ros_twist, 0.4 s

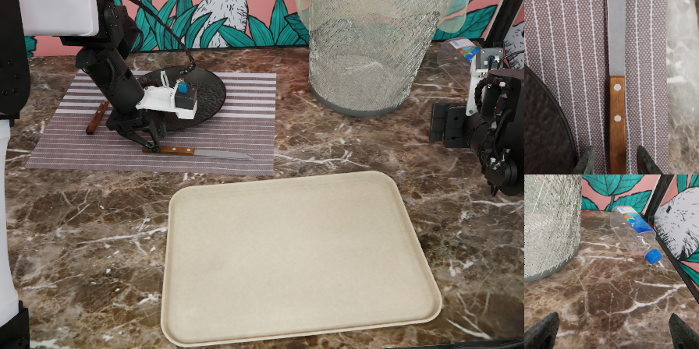R 387 -344 94, 88 -26 -40, -22 -96 15, 91. L 421 193 32, -4 -31 -95, -99 17 -1, 32. Camera -129 32 551, 66 -3 -75, -6 -100 -1

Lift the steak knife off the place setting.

right_twist: {linear: {x: 0.000, y: 0.000, z: 0.000}, angular: {x: 0.00, y: 0.00, z: 0.00}}
right_gripper: {position: 0.091}
left_twist: {linear: {x: -0.001, y: -0.002, z: -0.008}, angular: {x: 0.01, y: 0.01, z: 0.00}}
left_gripper: {position: 0.030}
